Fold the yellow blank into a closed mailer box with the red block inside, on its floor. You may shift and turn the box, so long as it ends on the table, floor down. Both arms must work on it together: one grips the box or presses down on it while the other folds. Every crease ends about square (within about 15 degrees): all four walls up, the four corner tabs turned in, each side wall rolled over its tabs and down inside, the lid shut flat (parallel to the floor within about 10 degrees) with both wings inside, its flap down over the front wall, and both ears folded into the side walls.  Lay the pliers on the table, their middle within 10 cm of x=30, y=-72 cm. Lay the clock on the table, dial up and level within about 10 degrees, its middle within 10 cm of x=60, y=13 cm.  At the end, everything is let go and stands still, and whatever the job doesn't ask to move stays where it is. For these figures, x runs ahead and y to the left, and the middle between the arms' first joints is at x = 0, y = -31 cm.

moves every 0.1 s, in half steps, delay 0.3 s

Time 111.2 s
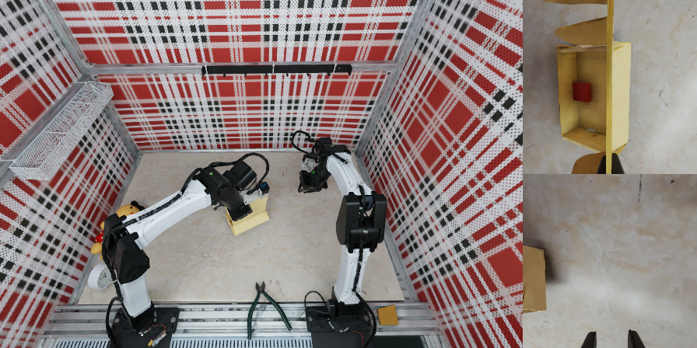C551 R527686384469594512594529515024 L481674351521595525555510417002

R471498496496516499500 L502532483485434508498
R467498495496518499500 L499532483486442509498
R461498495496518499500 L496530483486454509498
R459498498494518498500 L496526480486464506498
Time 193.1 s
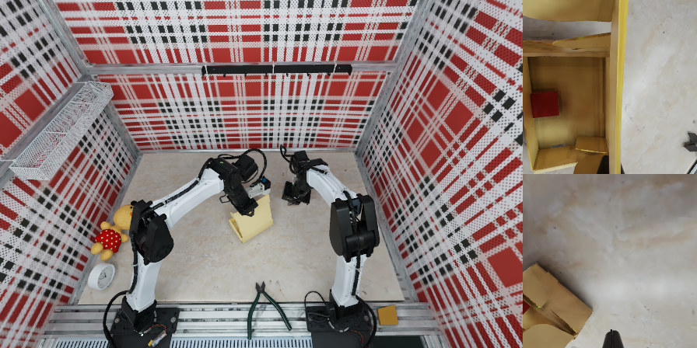C551 R518697378481598509596521483000 L485683354534594492553474419002

R517484499 L508496488492506491498
R514484499 L508496488494504492498
R508484500 L508496488494504495498
R503486500 L504496493
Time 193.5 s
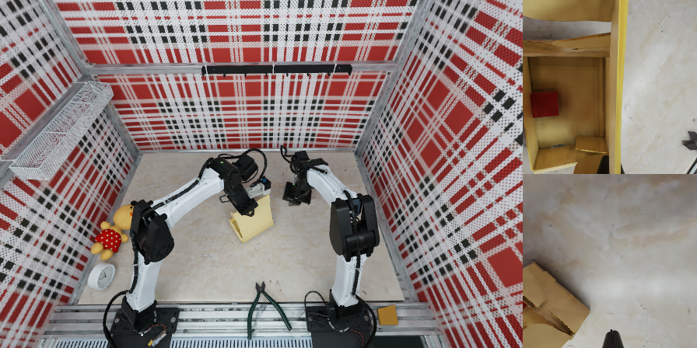C551 R519698377481598508597520483000 L485683354534593491551473419002

R500486500 L501498496
R499486501
R499488501 L501496501
R499490501 L500496503
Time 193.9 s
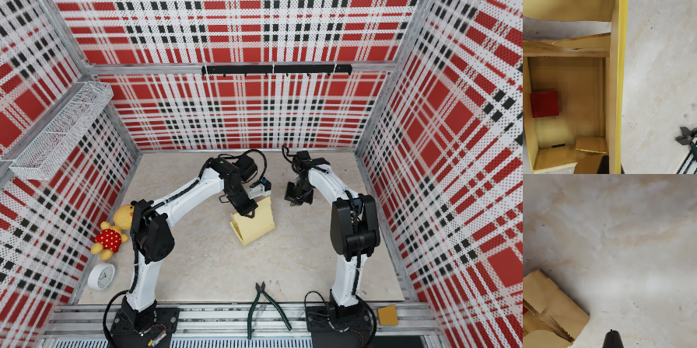C551 R521697377482598507597519483000 L486683352536592486550469419002

R499496501 L500496503
L500496503
L500496503
L500496503
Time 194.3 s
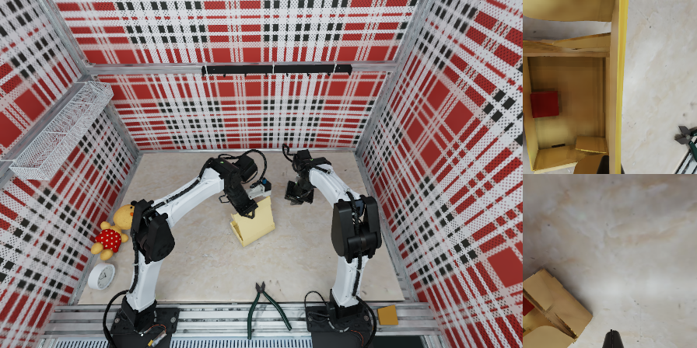C551 R521695377482598509597520484000 L486683352536592486549469419002

L501496501
L500496503
L500496503
L501496501
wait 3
R500502500499500499540 L500492500501506499498
R500502500499500499540 L498484496501514499498
R500502500499500499525 L500486500501524499498
R500504500 L503498503500532500498
R501506499 L502512504502528504498
R501506499 L499520501503518505498
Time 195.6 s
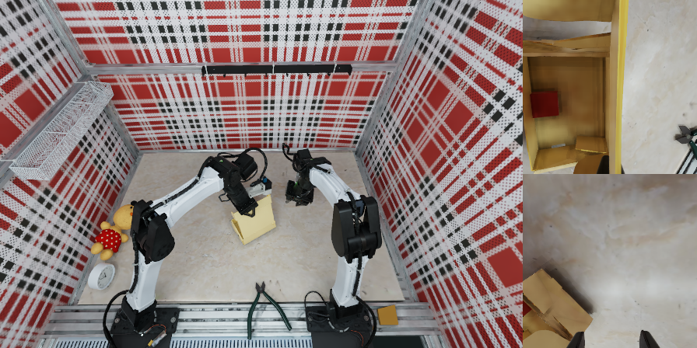C551 R520695378482598510597520484040 L486679353537592488545471416002

R496502502502486494500 L498518493513506509498
R493500505506470490500 L502512494526500513498
R488500505509458487500 L507502483546494520498
R482506502509450484500 L518476476566490522498
